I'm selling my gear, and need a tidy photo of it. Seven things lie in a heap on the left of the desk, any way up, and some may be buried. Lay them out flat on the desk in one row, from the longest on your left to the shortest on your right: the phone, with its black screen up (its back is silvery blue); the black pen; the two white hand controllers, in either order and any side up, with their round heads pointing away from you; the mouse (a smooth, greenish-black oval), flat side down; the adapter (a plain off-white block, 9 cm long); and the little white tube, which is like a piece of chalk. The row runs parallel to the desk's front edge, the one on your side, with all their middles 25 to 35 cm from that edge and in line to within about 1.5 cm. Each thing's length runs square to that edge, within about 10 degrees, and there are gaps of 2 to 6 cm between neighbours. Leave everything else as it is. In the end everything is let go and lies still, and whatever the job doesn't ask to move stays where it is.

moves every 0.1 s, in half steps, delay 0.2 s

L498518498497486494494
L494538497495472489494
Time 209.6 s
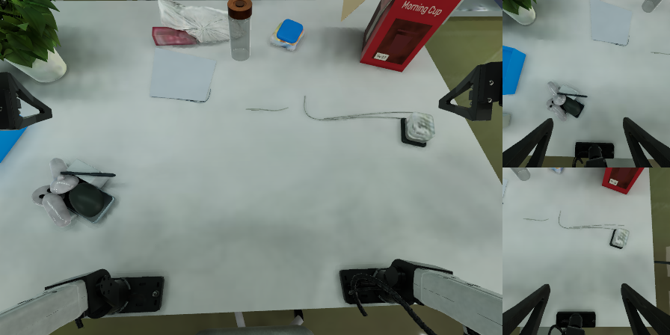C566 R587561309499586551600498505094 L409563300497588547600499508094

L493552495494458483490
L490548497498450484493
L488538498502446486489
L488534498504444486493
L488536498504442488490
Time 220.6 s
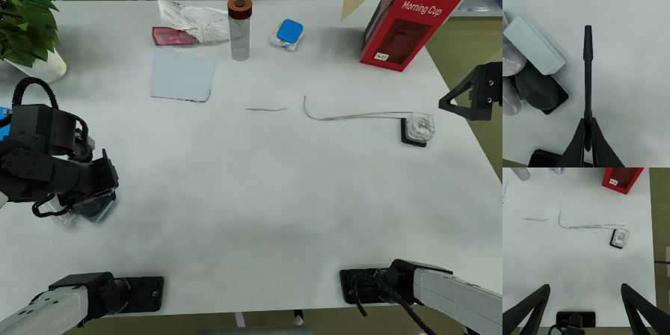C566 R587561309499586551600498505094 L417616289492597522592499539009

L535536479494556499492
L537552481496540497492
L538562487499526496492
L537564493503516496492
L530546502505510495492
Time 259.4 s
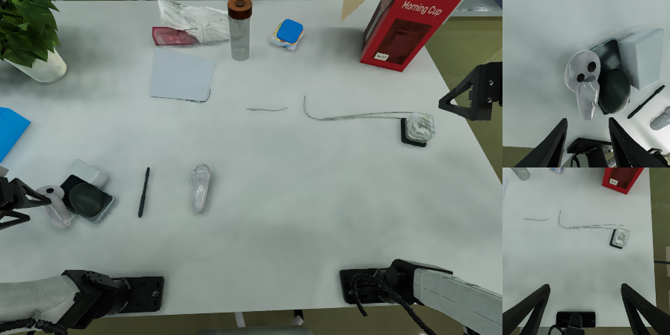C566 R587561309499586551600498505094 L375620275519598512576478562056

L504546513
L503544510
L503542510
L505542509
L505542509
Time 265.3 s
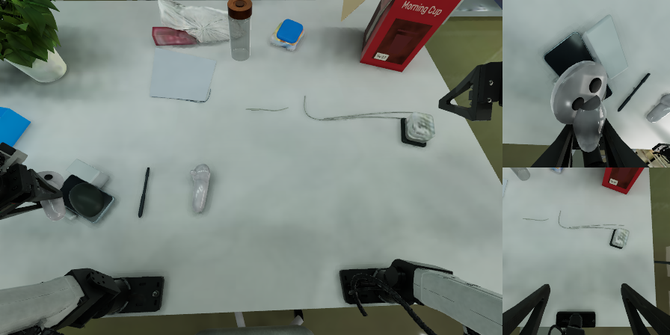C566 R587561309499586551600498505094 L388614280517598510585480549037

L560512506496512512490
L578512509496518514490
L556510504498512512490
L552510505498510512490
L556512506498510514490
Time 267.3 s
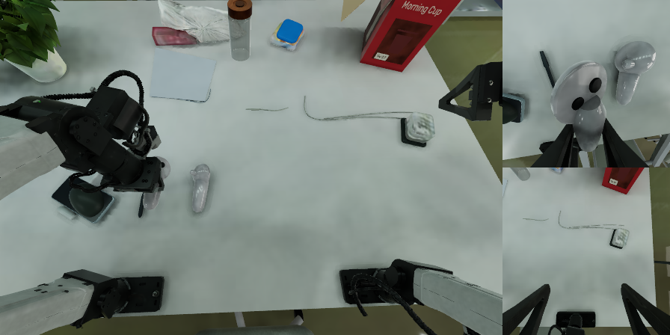C566 R587561309499586551600498505094 L443618289509600499599491494037

L496556512505494509490
L493552509505494509490
L493548507503494508490
L492544503503496508490
L492542503503496508490
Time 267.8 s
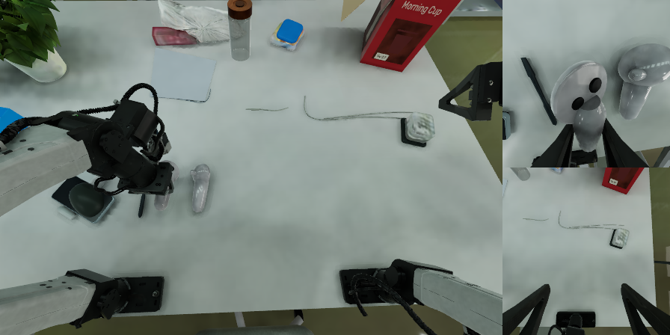C566 R587561309499586551600498505094 L444626290508600499599492494037

L492542501503496508490
L492542501501496508490
L492538499501496508490
L490532499501496508490
L490526497501496508490
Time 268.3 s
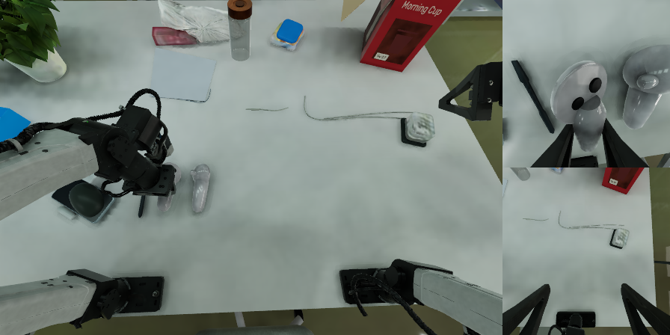C566 R587561309499586551600498505094 L444629290508600500599492494037

L490524497501496508490
L491524495501496508490
L491524495499496508490
L491520495499496508490
L494512499501496506490
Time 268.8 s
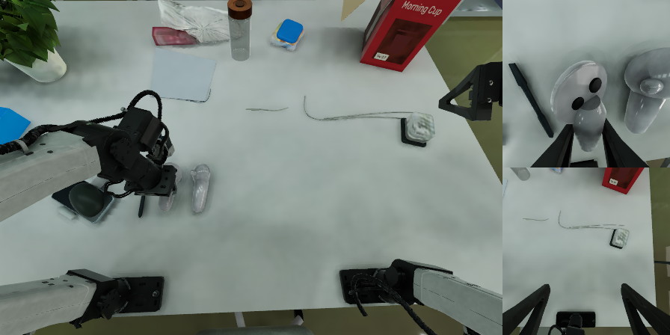C566 R587561309499586551600498505094 L444631290507600500600493494037

L496504501
hold
hold
hold
hold
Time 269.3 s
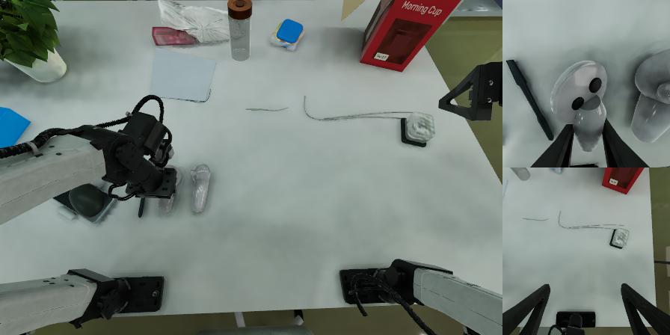C566 R587561309499586551600498505094 L443633290504600501600496496037

hold
L500500498498500500524
L500500498498500500524
L500500498500500500518
hold
hold
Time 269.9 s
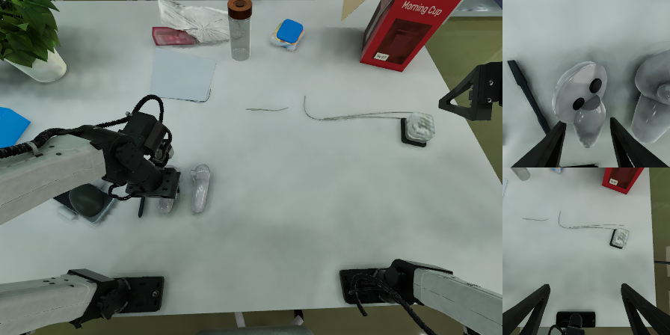C566 R587561309499586551600498505094 L443633290504600501600496496059

hold
L500478500
L498458500
L498438498
L498418500
L488410500500492498500
L476410497498482500500
L458426494494468501500
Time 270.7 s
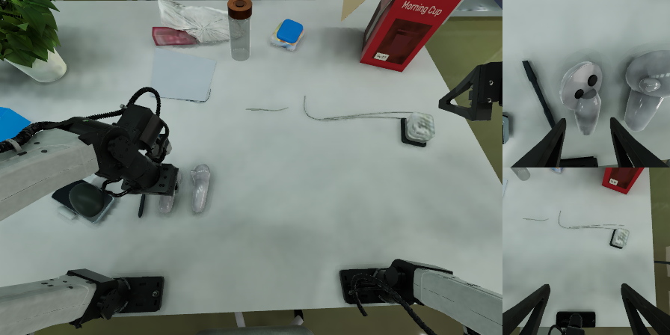C566 R587561309499586551600498505094 L444625292505600503600495496059

L442442494492458501500
L428458498492450501500
L419466501494448499500
L414472506496448499500
L412476512496450499500
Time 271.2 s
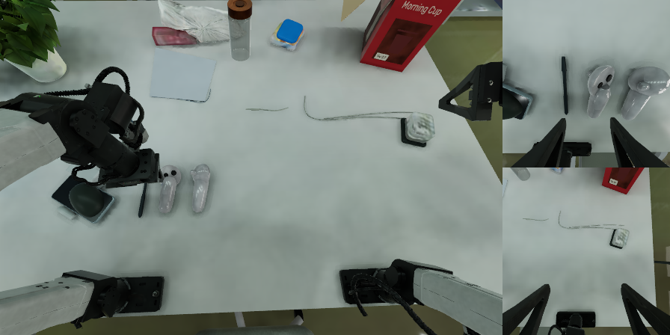C566 R587561309499586551600498505094 L435617293504600502598496517059

L436480509498464500500
L436484509496464499500
L430490511494462499500
L436490509494466499500
L432490511494464499500
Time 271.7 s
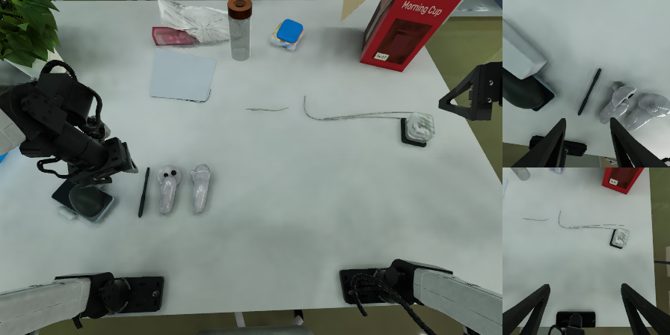C566 R587561309499586551600498505094 L419615296503600503588496547059

L428490510494462499500
L436490509494466499500
L430492511494462499500
L428492510494460499500
L436492507494466499500
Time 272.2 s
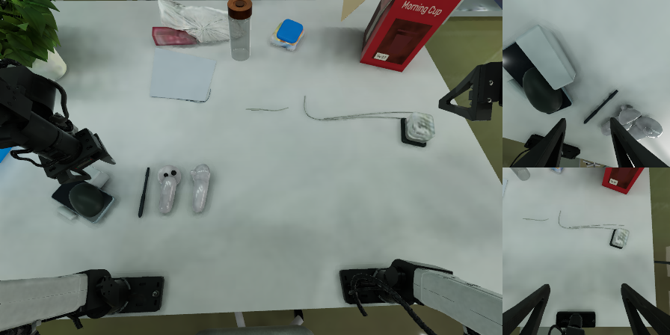C566 R587561309499586551600498505094 L407615299503600503576496564059

L437492505494466499500
L445492505494470499500
L443492504494468499500
L451494501494472499500
L460494499494478499500
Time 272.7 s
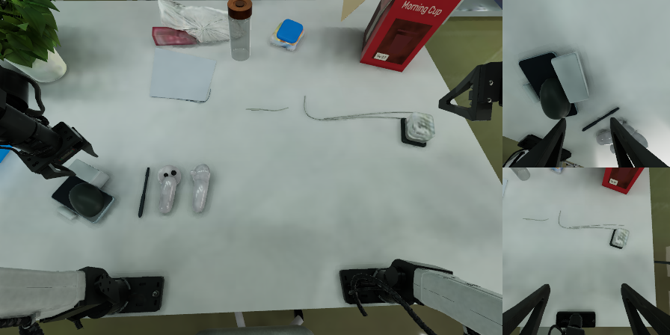C566 R587561309499586551600498505094 L394614303502600504560496580059

L466494497494482499500
L468494496494482499500
L471494494494484499500
L473494494494486497500
L473494494494486497500
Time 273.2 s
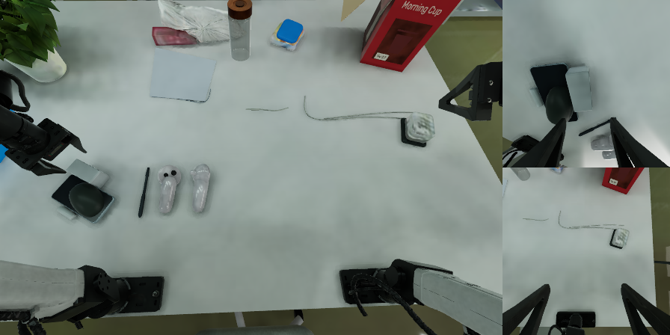C566 R587561309499586551600498505094 L389614304501600504551496586059

L472494496494486497500
L478494495494488497500
L485496492492492497500
L491496491492494497500
L491496491494496497500
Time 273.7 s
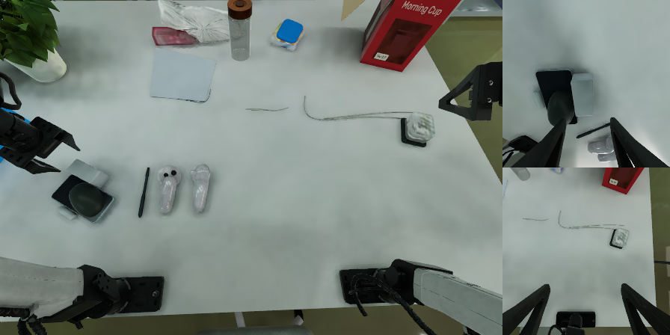C566 R587561309499586551600498505094 L385614305501600504545496589059

L491496491494496497500
L491496491494496499500
L493496491494496499500
L497498494
L499500494
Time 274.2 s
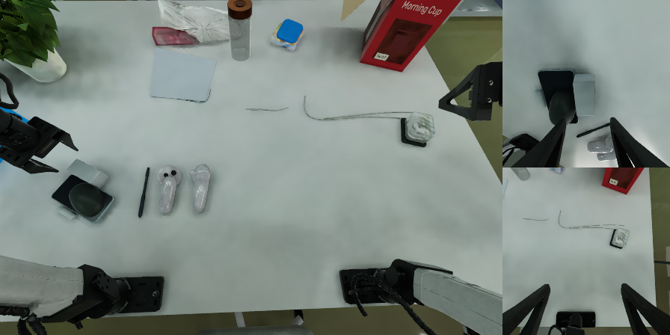C566 R587561309499586551600498505094 L384614304502600502544497590059

hold
hold
hold
hold
hold
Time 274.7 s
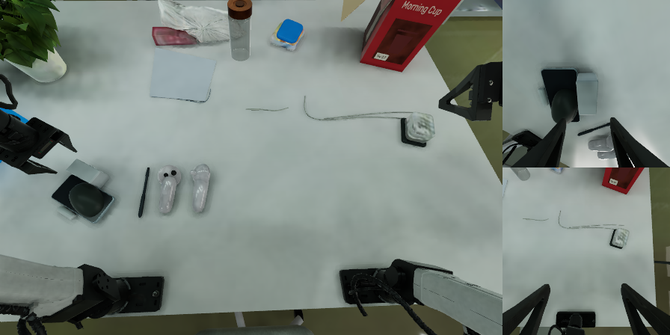C566 R587561309499586551600498505094 L384614304502600501543499590059

L499518504
L497538506498500502500
L497556506
L499566506
L501564506
L499552510506502503500
L498540512506502503500
L498534512506502503500
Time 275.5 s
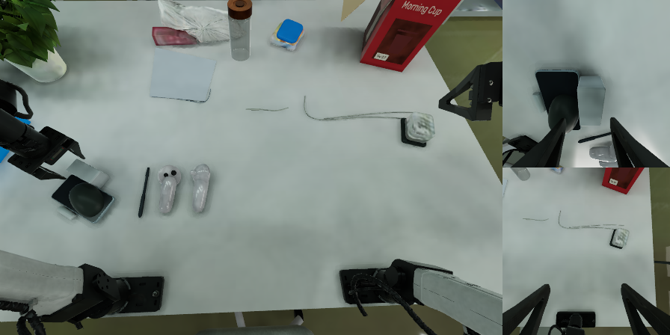C566 R587561309499586551600498505094 L384623303503600497543502590059

L499532510506502503500
L501534506
L501534504
L501534506
L501534506
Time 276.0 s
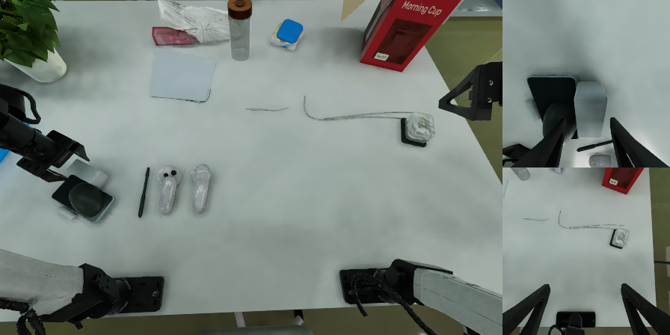C566 R587561309499586551600498505094 L384626303502600498543501590059

L501528506
L501522504
L503516505
L504514503
L504514503
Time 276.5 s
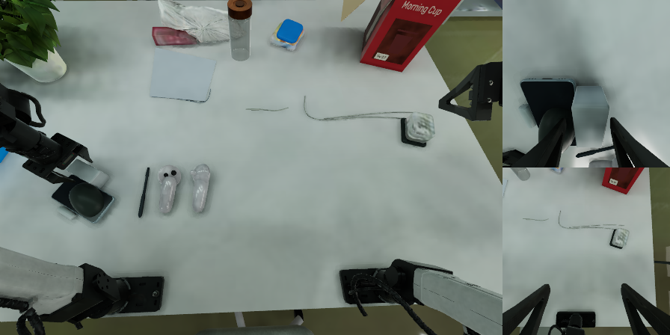C566 R587561309499586551600498505094 L383629303502600499543500590059

L504514503
L504512503
L501506504
L501502504
hold
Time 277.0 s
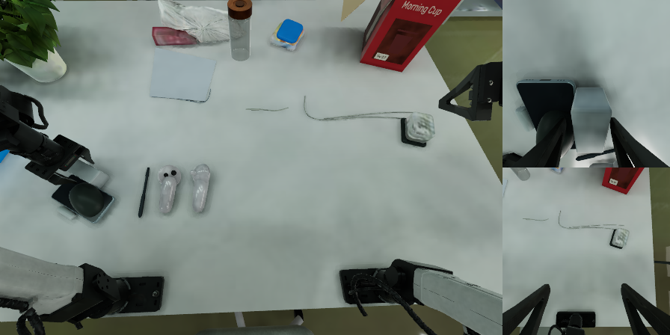C566 R587561309499586551600498505094 L384630303501600499543500590059

hold
hold
hold
L502500498498502500465
L502500498498502500465
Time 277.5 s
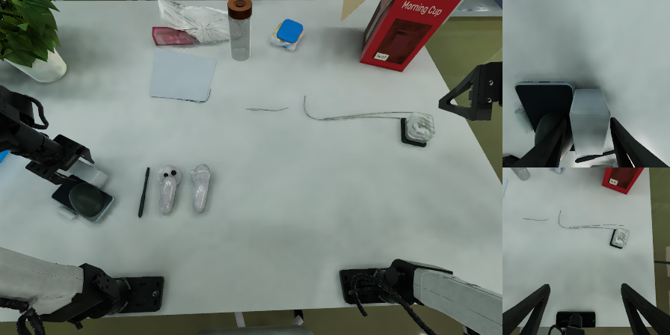C566 R587561309499586551600498505094 L383631304501600500543500590059

L502500498498502500481
L500500498498500500485
L500500498498500500485
L500500498498500500485
L502480498
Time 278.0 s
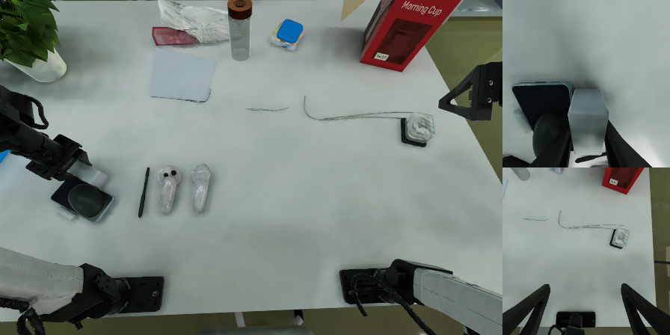C566 R587561309499586551600498505094 L383631304501600500543499590040

L502462498
L500430498
L500398502
L500392502
L503396496
L508422489
L508440489
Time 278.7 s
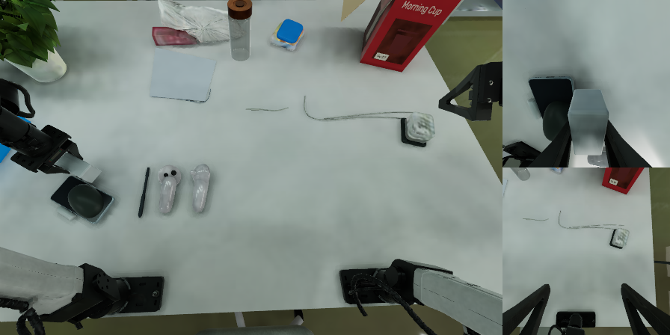C566 R587561309499586551600498505094 L382620305502600498543501590040

L507452491
L503454496508500503490
L502454500509500505490
L500454502509500505490
L499460504509500505490
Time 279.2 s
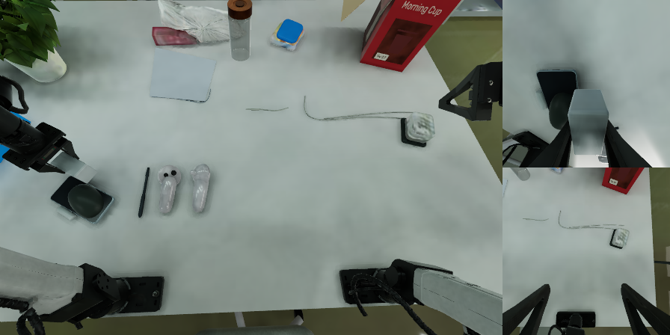C566 R587561309499586551600498505094 L384618303503600495543503590040

L499472504506500503490
L500492502
hold
L500506502
L500506502
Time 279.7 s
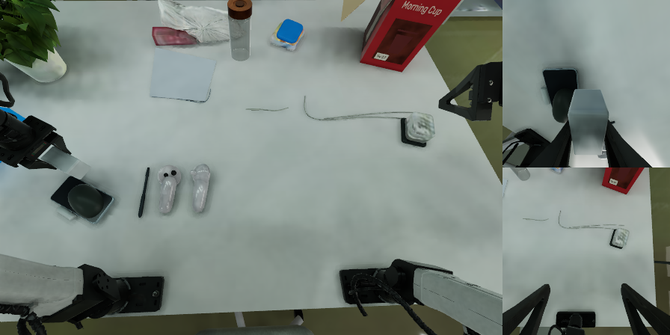C566 R587561309499586551600498505094 L383612304501600500543500590040

L500504502
L500504502
L500504502
L500504502
L500504502
L500504502
L500504502
L522504501500506500490
L544504502500512500490
L571504500500516500490
L586504490500518500490
L589498486502518500490
L558492492506510503490
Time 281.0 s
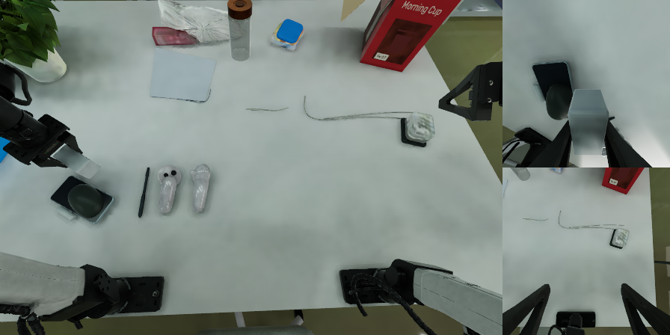C566 R587561309499586551600498505094 L391613305502600497550501586040

L557494494506508503490
L564498493504508501490
L582500489504514501490
L564500493504510501490
L562498490504508501490
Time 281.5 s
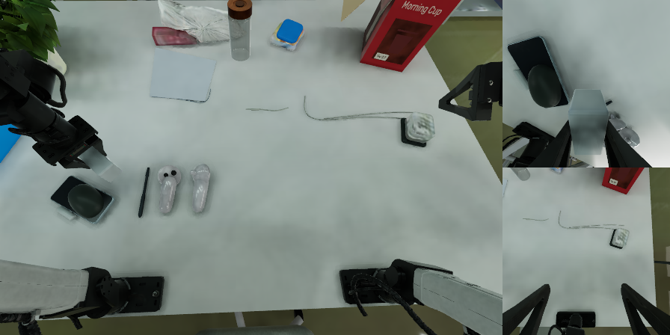C566 R587561309499586551600498505094 L408613304501600497563502578040

L564500493504508501490
L580500489504514501490
L562500490504510501490
L560500490504508501490
L564500491504508501490
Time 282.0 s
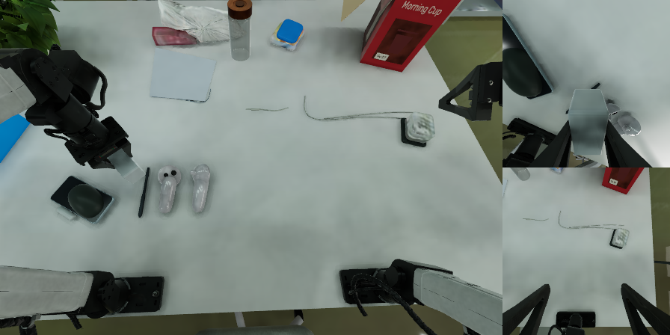C566 R587561309499586551600498505094 L422612304500600497571502570040

L580500489504512501490
L562500490504508499490
L558500492502506498490
L561500494502508498490
L579500497502512498490
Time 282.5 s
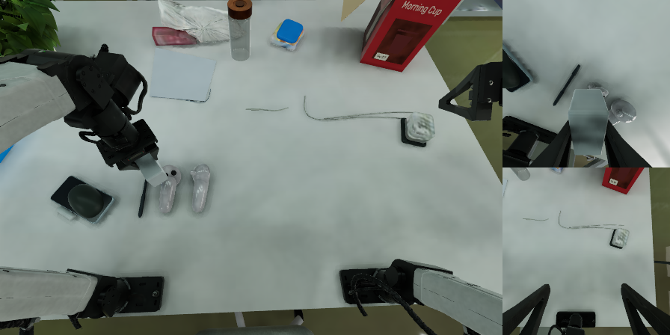C566 R587561309499586551600498505094 L437612303500600497579502561040

L565498499502510498490
L564500503502508498490
L566506501498508500490
L583508501498514500490
L565508499498510500490
